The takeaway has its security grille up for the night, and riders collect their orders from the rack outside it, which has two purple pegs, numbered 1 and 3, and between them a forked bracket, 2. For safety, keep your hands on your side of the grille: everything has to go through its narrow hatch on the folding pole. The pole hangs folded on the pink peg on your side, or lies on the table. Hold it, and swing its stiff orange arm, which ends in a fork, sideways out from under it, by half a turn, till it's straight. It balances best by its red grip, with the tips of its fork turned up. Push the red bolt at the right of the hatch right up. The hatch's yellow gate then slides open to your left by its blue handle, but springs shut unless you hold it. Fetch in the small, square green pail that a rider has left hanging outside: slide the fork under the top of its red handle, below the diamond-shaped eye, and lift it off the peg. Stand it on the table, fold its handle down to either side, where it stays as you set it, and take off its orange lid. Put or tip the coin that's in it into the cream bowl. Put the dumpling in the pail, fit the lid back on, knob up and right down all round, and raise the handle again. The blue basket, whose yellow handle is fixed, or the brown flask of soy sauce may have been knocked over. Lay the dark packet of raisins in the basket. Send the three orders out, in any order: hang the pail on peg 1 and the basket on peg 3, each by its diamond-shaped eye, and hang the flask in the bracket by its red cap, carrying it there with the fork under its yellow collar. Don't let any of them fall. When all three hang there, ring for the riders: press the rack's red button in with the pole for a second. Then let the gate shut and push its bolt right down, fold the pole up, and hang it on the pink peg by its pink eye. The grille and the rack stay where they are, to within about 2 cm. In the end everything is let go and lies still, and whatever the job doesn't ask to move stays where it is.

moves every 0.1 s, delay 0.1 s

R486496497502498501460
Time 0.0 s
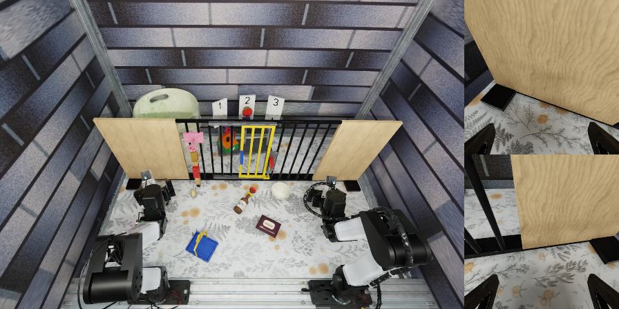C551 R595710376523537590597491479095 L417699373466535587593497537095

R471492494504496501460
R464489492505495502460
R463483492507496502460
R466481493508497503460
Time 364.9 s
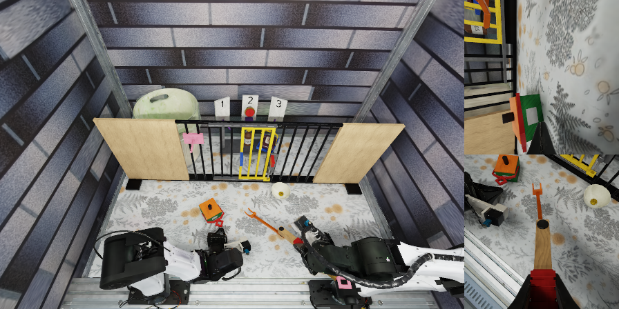C551 R547680306462576553579496562023 L488718334510544589510589455000

R503504501 L493515511495501505500
R502503501 L493506507494500500500
L497496505495499495500
L500487504495499490500
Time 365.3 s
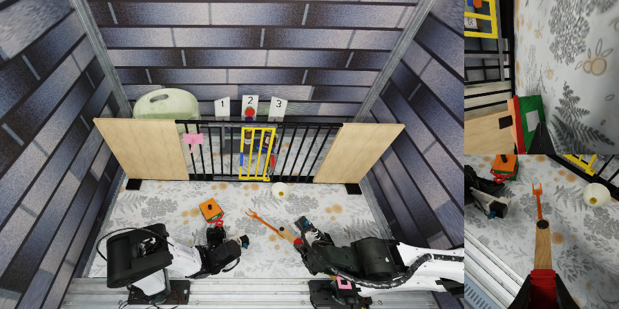C551 R548681307463576553579495561023 L486719338507546589510588454000

L502483504495497486500
L510485502492502483500
L517488500488507480500
L515489498485514475500
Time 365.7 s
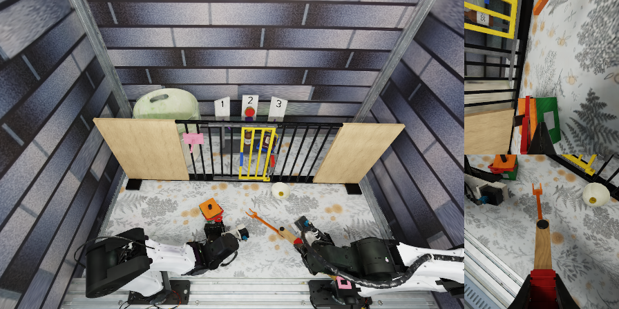C551 R548681307463576553579495561023 L487712340512546588524585452000

L513488498483520470500
L505489498483521467500
L501496496482522468500
L503497496481521470500
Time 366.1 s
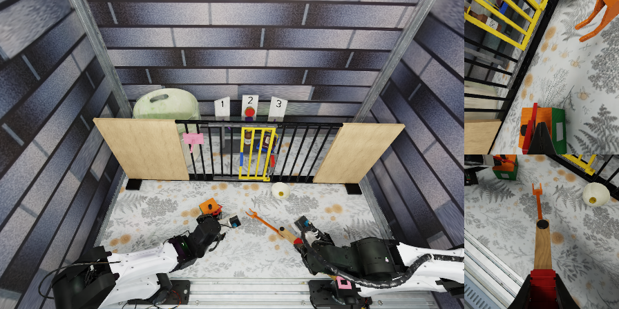C551 R548681307463576553579495561023 L485705344533548581545567441000

L507494497480520471500
L507494498480517472500
L506492500480514473500
L507489502483512476500
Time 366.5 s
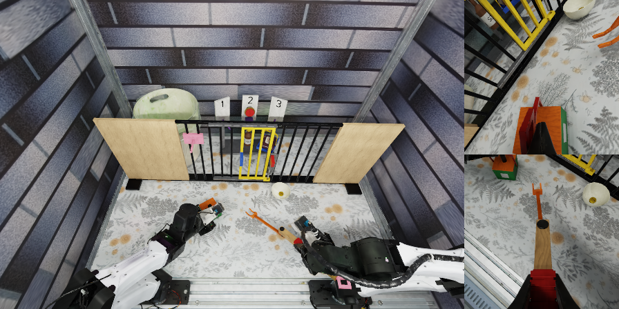C551 R548681307463576553579495561023 L480704348551550571557542429000

L508489501484510479500
L507491502487509483500
L503492504488506485500
L503495501492506489500
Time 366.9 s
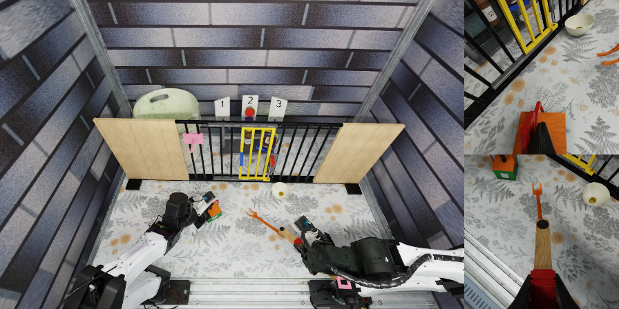C551 R548681307463576553579495561023 L479701352560549563562521424000

L506496497495506492500
L503494483496507495500
L498492474496506496500
L493485469498505497500
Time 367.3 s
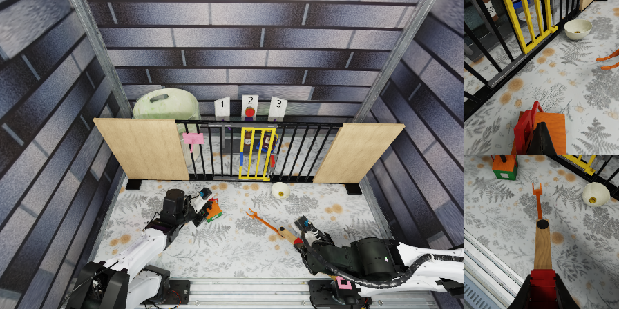C551 R548681307463576553579495561023 L478700352563549560562513423000

L491484468500505497500
L495497474497505498500
L499507481495506499500
L503513486494507500500
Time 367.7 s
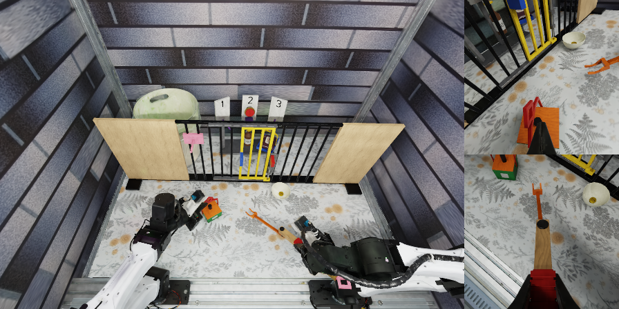C551 R548681307463576553579495561023 L474692345564544562563515424000

L504512490496506500500
L504507492498506499500
L504505493499505499500
L504504494499505499500
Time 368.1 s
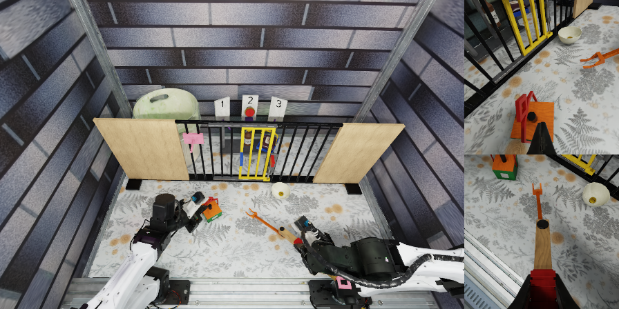C551 R548681307463576553579495561023 L474694344565547559562512422000

L503505495499503499500
L501504497
L500502498
hold
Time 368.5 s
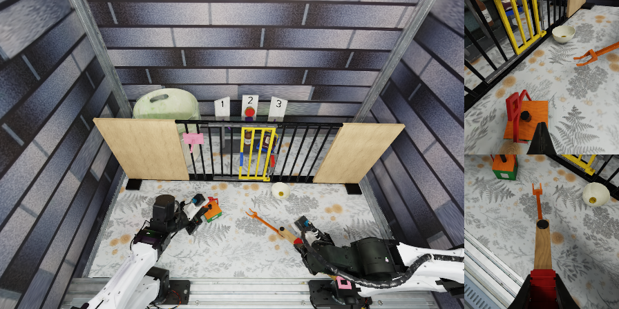C551 R548681307463576553579495561023 L475696343567547556559510420000

L500498501
L500498501
L500498501
L500498501
L500498501
L500498501
hold
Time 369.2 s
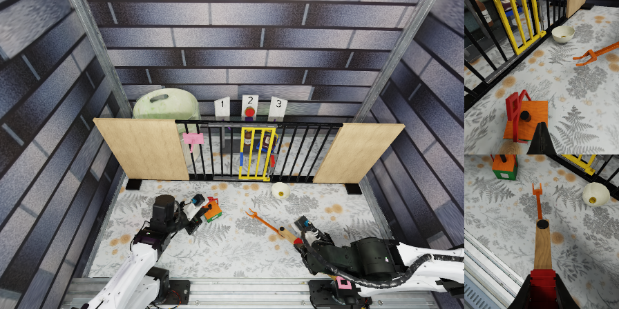C551 R548681307463576553579495561023 L475696343568547557559511420000

hold
R489498495504505508490 L509482514507489497500
R479496490508511516490 L518464527514478495500
R462502480511508520490 L531455531516478492500
R451506476512506522490 L531453535515477490500
R447512481512506522490 L528454542514478490540
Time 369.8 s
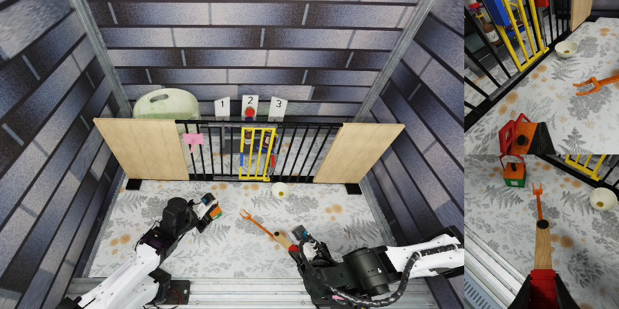C551 R541683301458569558579497561023 L485689345565539565564517426000

R445514485512506522490 L528452547514479490540
R449517495511506520490 L527454551513481490540
R453519500511505517490 L527453554513483490516
R458521504510504513490 L527458555512485491508
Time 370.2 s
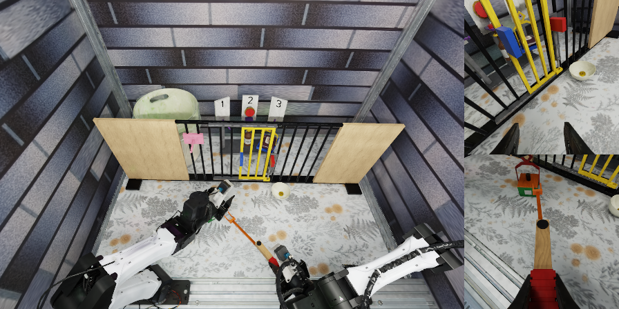C551 R527694297454557568581497558023 L496683357556532577575520437050

R461521507511504510490 L529462553511487492500
R471511506509503508490 L519470536508490494500
R481500503506501508490 L509477521506493495500
R489489501504500508490 L501483509504495496500
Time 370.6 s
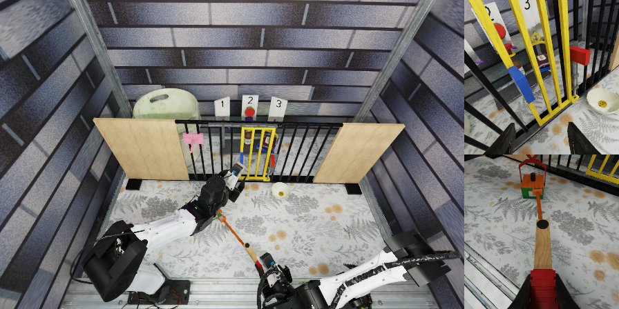C551 R519704298453550573583496555023 L504676371549524584581522446054

R493489502504501506490 L500488506503497497500
R497492503503501503490 L501489505502498497500
R499493503503501502490 L502490504502498497500
R500495502 L502491504502498498500
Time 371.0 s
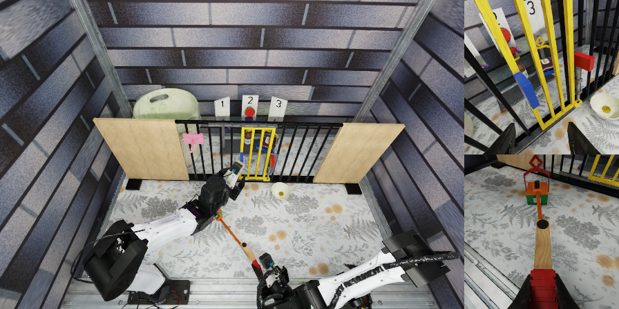C551 R516702298451547574583500555023 L503674372547522585583522448054

R500496501 L502495503
R500498501 L501499501
L500502500
L500502500
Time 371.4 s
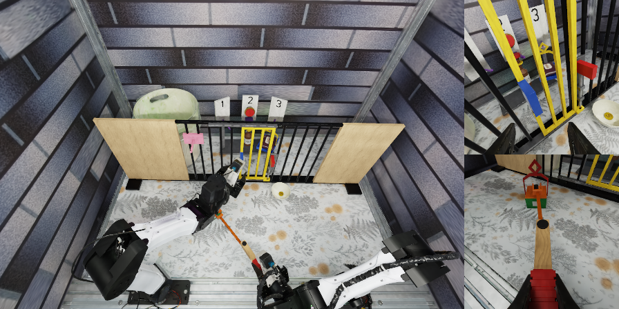C551 R516701299451545575584499555023 L504672373546519587584521450054

L501502500
L501502500
hold
hold
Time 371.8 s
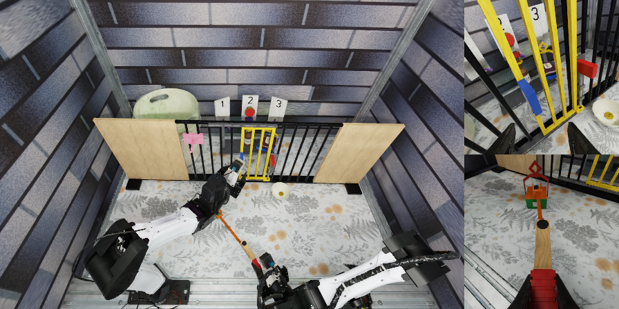C551 R516701299451545575584500555023 L504672373546519587584521450054

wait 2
R496501500500500499490 L502501507500501499500
R492501501500501498490 L505502514500502499500
R488502501500502498490 L505505520
R484502500500502497490 L504506522
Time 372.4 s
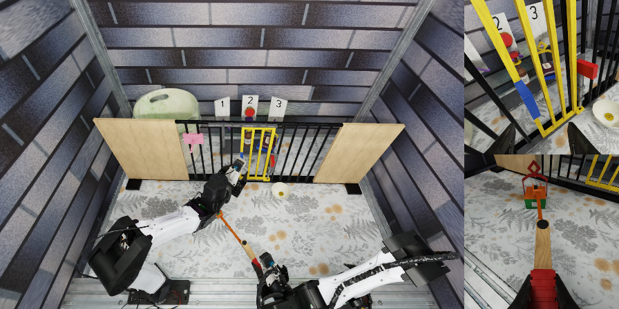C551 R516702299452545576584499554023 L505673375547520586584521450054

R485499498 L501503522
R489497498 L502499520
R489498500500501500490 L502496519
R487499502500502499490 L502495519501501500500
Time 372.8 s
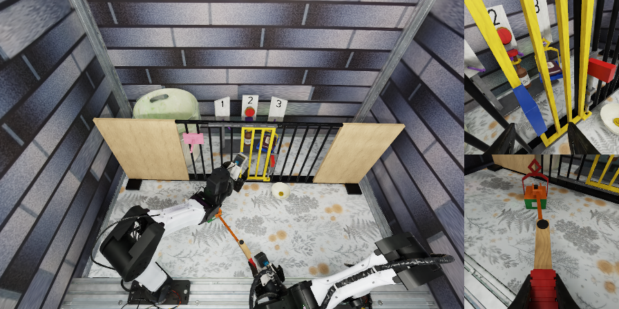C551 R514702300454545577585497553023 L506676381547521586584520450054

R483499503500503499490 L501497519
R481497503500503500490 L501499519
R481497503499503500490 L499503512
R481497504499503500490 L498506506
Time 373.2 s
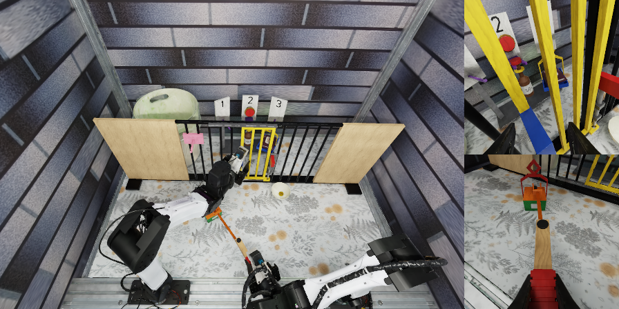C551 R510702301457545578587496550023 L508673387547518587585520450054

R485498502 L498506502
R487500502500502500490 L498506501
R488501501 L497506501
R487500502500502500490 L497506501
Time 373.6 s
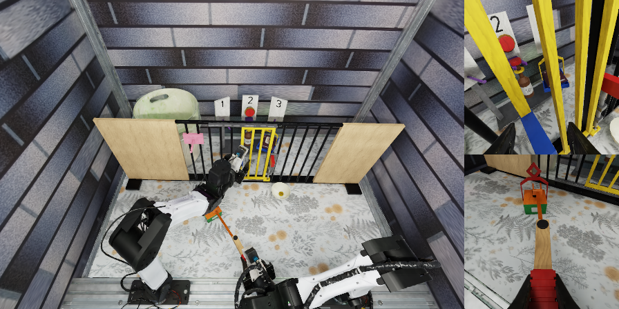C551 R507702303460545579588496547023 L508673388547519586584519450054

R485498502 L498505501
R484497502499502501490 L500504500
R485498503 L500503500
R488499501
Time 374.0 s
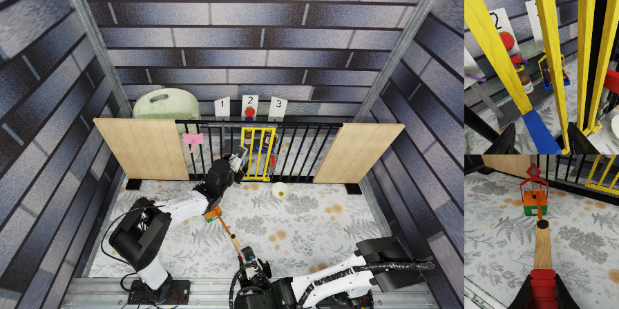C551 R505702304461545580589496545023 L507675388547520586584520449054

R491500500
R492501498
R492500497
R492500497
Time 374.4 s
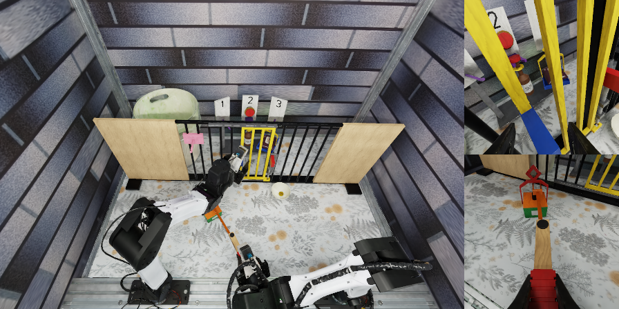C551 R504702305462545581590496544023 L507675388547520586583521449054

R492500498
R494501498
R497501498
R498501499
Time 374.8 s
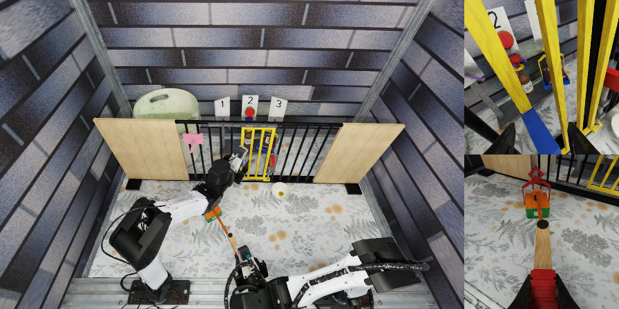C551 R503702305462545581590496544023 L507675388547520586583521449054

hold
hold
hold
R500502499
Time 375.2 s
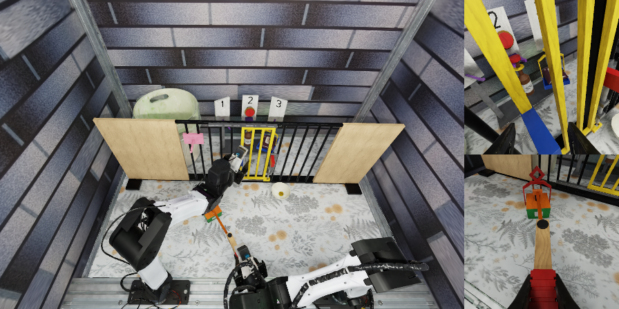C551 R502701305462545581590497544023 L507675388547520586583521449054

hold
hold
hold
hold
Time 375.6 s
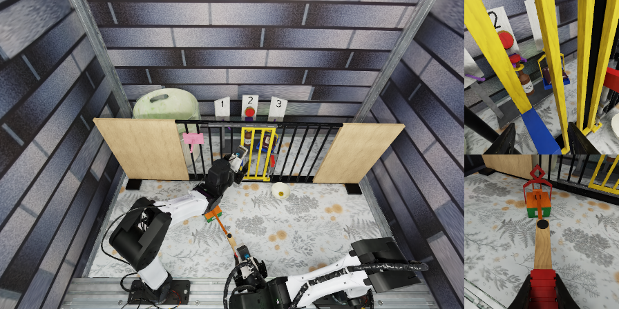C551 R502702304462546580589497545023 L507675388547520586583521449054

hold
R501495500500501502490 L501499499501500499479
R502489500500501504490 L502499497501500499480
R502484500499501506490 L503499496501500499489
R502479501499501508490 L503499495501501499500
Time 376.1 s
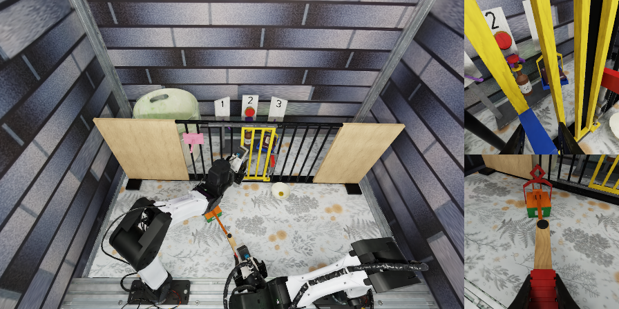C551 R502702304462546580589497545023 L508675388548520585583520448035

R502474501498501510490 L498499495
R502473501498501510490 L492499495
R502480500499501508490 L488499494500502500500
R502486500500501506490 L482498495
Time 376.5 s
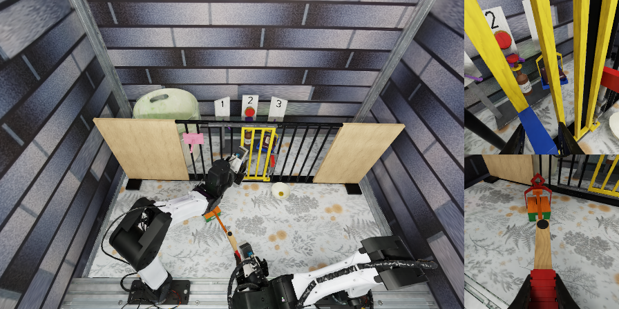C551 R502696304459545579589503545023 L507676387550521584582520447035

R502489501500501505490 L473496495
R502489501500501504490 L464496496501501500500
R502489501500501504490 L456495497
R502489501500501505490 L453495499502499500500
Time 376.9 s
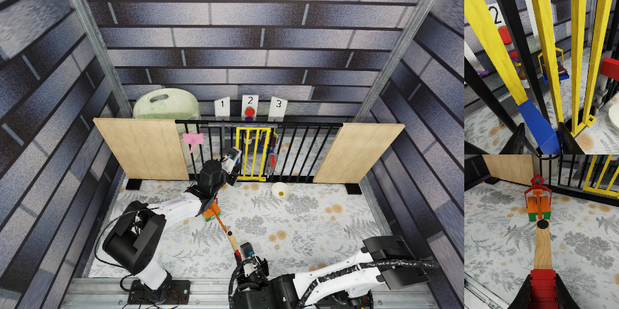C551 R502696304459545579589503545023 L501676387552521583581518444035

R501490502500501504490 L465495499502498501500
R501494502500501503490 L468494499502497501500
R501498501 L469494500503496501500
L467494501503495501500
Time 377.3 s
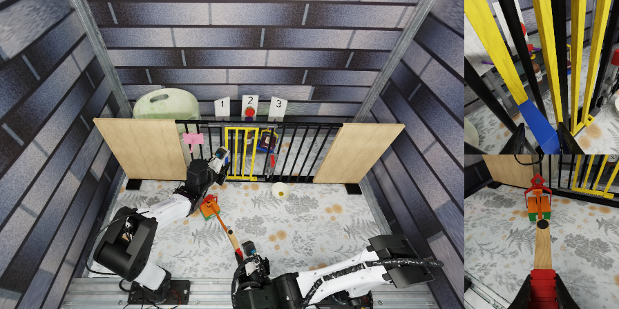C551 R503694304457544579589506545023 L492676387553522582581518444035

L471494501503495501500
L475494501503495501500
L476494501503495501500
L476494501503495501500
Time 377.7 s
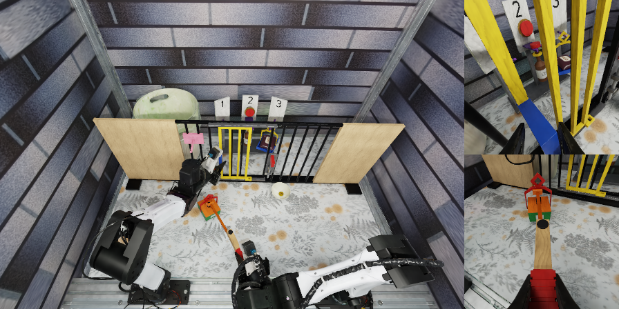C551 R503694304457544579589507545023 L486676387553521582581517444035

L478493501503495501500
L479494501503495501500
L479494502503495501500
L478493502503494501500
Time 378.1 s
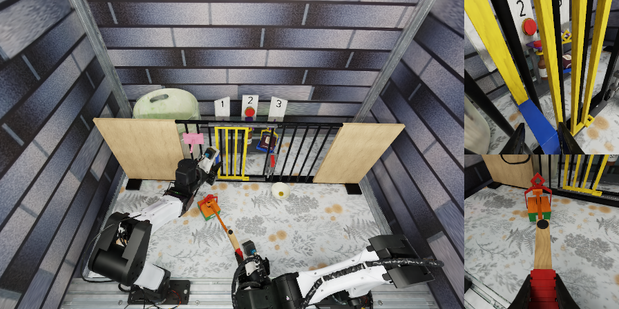C551 R503694304457544579589507545023 L483676387553521582581517444035

L478493502503494501500
L481493502503494501500
L483494501503494501500
L485493501503494501500
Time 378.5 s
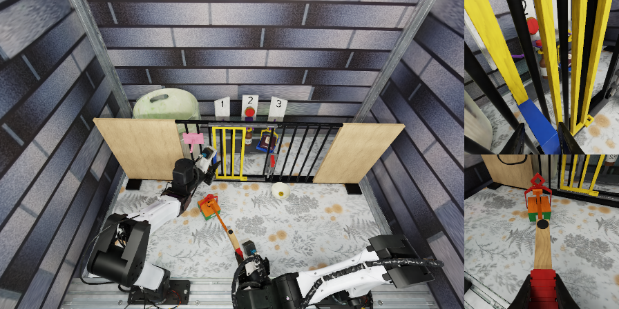C551 R503694304457543579589507544023 L481676387553521582581517443035

L485493502503494501500
L485493502503494501500
L485493501503494501500
L487494501503495501500
L491494502503496501500
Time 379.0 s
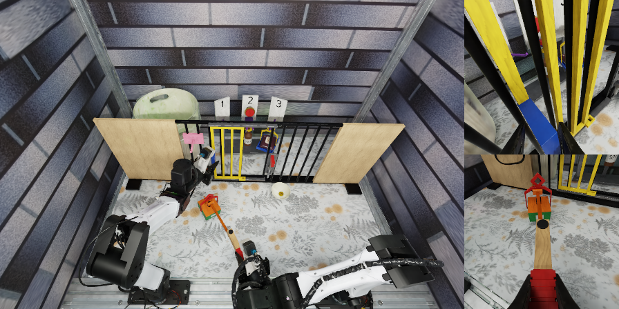C551 R503694305457543579589507544023 L479676387551521583582518445035

L494494502503497501500
L495494503502497500500
L495494503502497500500
R515492500501508496490 L494494503502497500500
R530485501501516493490 L494494503502497500500
R530473499501519492490 L495494503502497500500
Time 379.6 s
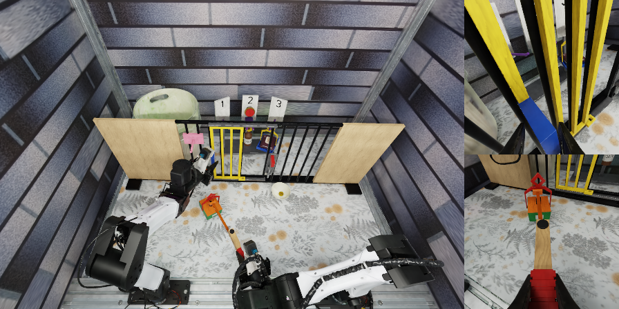C551 R505692305462545581592506539023 L479676387551521583582518445035

R524469498502519493490 L495494503502497500500
R523475502502518491490 L495494503502497500500
R525480506503518489490 L495494503502497500500
R525484512503517489490 L495494503502497500500
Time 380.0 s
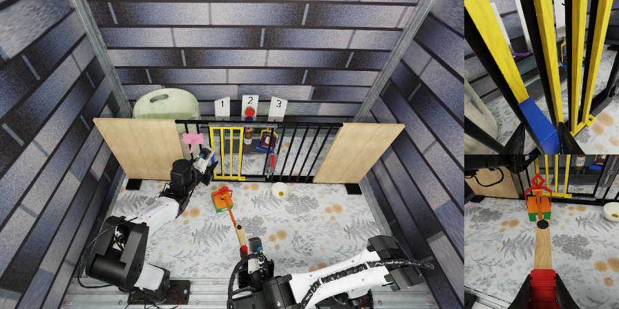C551 R507683304474546585597510524023 L479676387551521583582518445035

R523486516503517489490 L495494503502497500500
R524490523503517488490 L495494503502497500500
R524493528503517487490 L495494503502497500500
R524497529502516487490 L495494503502497500500
